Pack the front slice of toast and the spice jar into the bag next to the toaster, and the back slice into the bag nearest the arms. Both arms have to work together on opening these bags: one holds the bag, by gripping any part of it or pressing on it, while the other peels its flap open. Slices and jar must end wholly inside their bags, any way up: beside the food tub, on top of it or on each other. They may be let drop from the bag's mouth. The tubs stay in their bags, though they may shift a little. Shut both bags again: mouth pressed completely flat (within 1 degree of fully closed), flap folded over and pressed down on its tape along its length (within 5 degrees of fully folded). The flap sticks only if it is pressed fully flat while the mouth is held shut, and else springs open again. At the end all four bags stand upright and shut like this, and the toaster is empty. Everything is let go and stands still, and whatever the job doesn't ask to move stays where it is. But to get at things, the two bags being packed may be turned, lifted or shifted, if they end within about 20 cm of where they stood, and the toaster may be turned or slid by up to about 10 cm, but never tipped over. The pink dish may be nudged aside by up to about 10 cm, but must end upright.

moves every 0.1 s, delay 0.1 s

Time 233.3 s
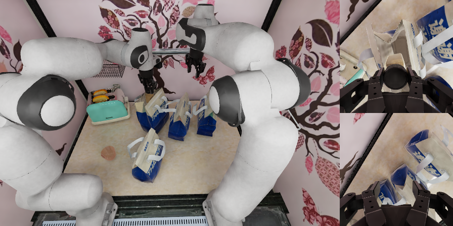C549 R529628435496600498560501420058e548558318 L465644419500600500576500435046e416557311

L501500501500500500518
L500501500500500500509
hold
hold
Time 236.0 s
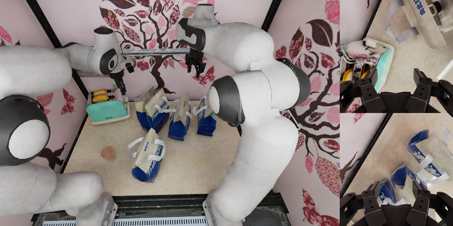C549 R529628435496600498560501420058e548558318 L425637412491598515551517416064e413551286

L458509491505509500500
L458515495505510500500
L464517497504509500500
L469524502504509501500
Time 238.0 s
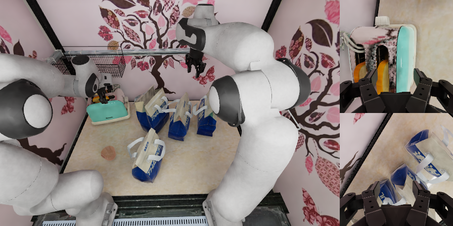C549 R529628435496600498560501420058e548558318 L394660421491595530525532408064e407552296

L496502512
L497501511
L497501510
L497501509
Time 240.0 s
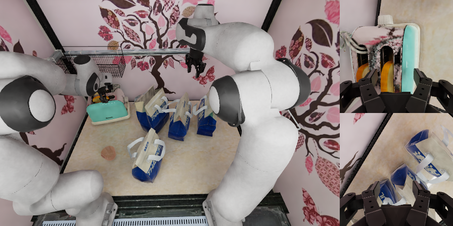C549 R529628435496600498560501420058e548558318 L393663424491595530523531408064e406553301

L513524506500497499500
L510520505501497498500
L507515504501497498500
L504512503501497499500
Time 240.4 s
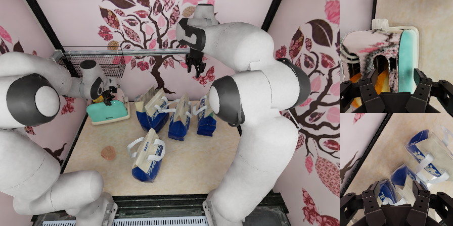C549 R529628435496600498560501420058e548558318 L396671426491595529523530407064e405555306

L504511501499497499500
L504511500498497499500
L504510500498497498500
L504510500497497498500
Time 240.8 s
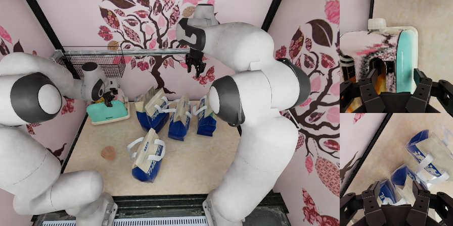C549 R529628435496600498560501420058e548558318 L396673425492596528523529407064e405556308

L504510499497497498500
L504510499496497498500
L504508498496497498500
L504505499497497498500
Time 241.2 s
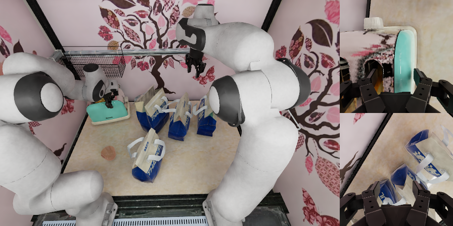C549 R529628435496600498560501420058e548558318 L396677425492596525523526406064e404557311

L504502499498497498500
L504500499499497498500
L504500499499497498500
L504500498499497498500
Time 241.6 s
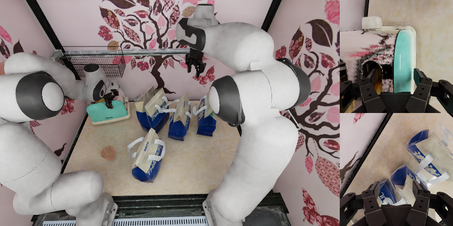C549 R529628435496600498560501420058e548558318 L396677425492597525524526406064e404557311

L504500498499497498500
L504500498499497498500
L504500498499497498500
L504500498499497498500
L504500498499497498500
L504499499
L503499500
hold
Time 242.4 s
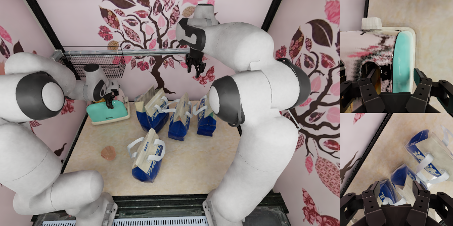C549 R529628435496600498560501420058e548558318 L397677425493597524526525407064e404557311

L501499500500499500460
L501500499500499500460
L501500499500500500460
L501500499500500500460
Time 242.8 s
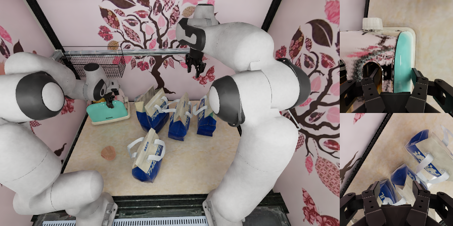C549 R529628435496600498560501420058e548558318 L397677425493597523526524407054e404557311

L500500501501500500460
L500499503502501500460
L500499504503501500460
L500499505503501500490
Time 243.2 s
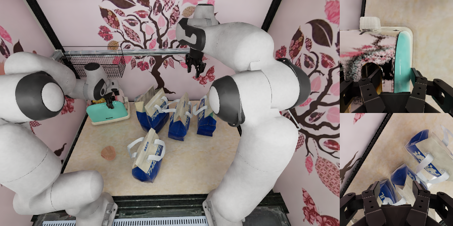C549 R529628435496600498560501420058e548558318 L398678424493598521527522406052e404557311

L500499505503501500490
L500499505503501500490
L500499505503501500490
L500499505503501500490
L499499505503501500490
L499493504501502499490
L499488502499503498490
L498483501497505498490
L497479500496505498460
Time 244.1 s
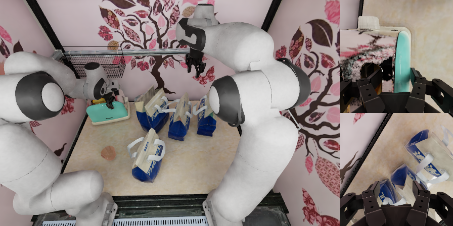C549 R529628435496600498560501420058e548558318 L398678423494598518527519406050e404557311

L495478495497507499460
L494477493500509499460
L492478488501512499490
L490479482502514500490
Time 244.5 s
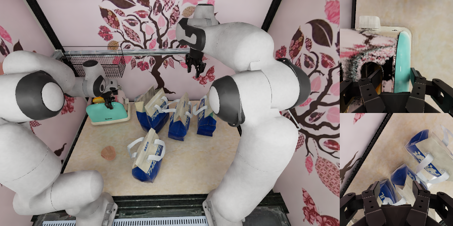C549 R529628435496600498560501420058e548558318 L397677421497599513520513403050e404557311

L489479476503518501490
L488479471504520501490
L487479468504522501490
L488479467505523501490
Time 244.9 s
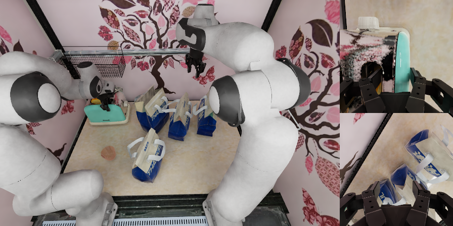C549 R529628435496600498560501420058e548558318 L395677416500599512507512401050e404556308

L488479467505523501490
L486479468505523501490
L483479469506523501490
L481479471506522501490
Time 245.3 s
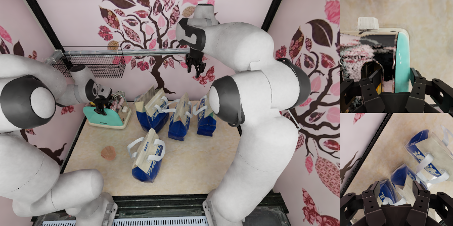C549 R529628435496600498560501420058e548558318 L393677408504599511486511402049e405554302

L484479479506517502490
L484480483506514501490
L486480487506513501490
L489480490506511501490
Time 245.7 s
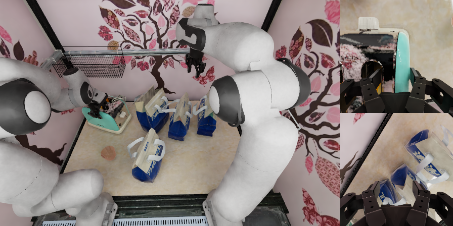C549 R529628435496600498560501420058e548558318 L389677400506599510469511406049e405552297

L491484493506508501490
L492487496506505501490
L493488498506503501490
L494491499506502501490
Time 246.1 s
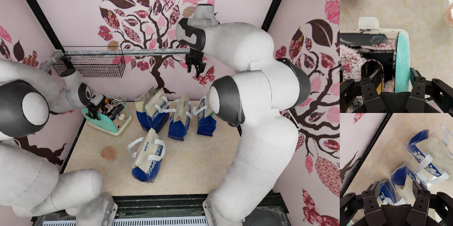C549 R529628435496600498560501420058e548558318 L389677399507599510465512407049e405552295

L494494500506502501490
L494497500506502501490
L494498500506502501490
L494498500506502501490
L494498500506502501490
L494498500505502501490
